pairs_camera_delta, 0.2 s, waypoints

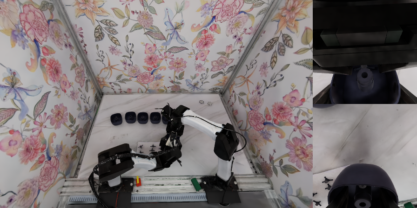R 115 196 861, 1 61 79, 96 23 -18, 46. L 102 226 842, 30 -45 84, 94 27 -19, 83. Camera 910, 0 -64 -77

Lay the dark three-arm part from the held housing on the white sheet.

R: position x=+0 y=+7 z=+9 rotation rx=-1.4 ry=+1.4 rz=-0.5 grip=-1 | L: grip=-9
